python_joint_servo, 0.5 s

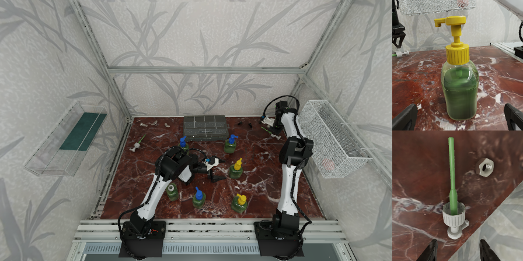R joints -11 148 141 -64 13 -58, 549 -451 72, 26 -27 -93, 66 -65 38, 43. L joints -38 139 53 86 56 4, 284 -88 60, -7 -100 0, -100 7 -4, 92. Camera -115 56 886, 64 1 -77, 1 -100 -1
right.servo_j([-0.199, 2.580, 2.453, -1.126, 0.220, -1.018])
right.gripper.move(0.043)
left.servo_j([-0.661, 2.420, 0.919, 1.496, 0.983, 0.065])
left.gripper.move(0.092)

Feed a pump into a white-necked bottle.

right.servo_j([-0.201, 2.637, 2.493, -1.115, 0.220, -1.029])
right.gripper.move(0.042)
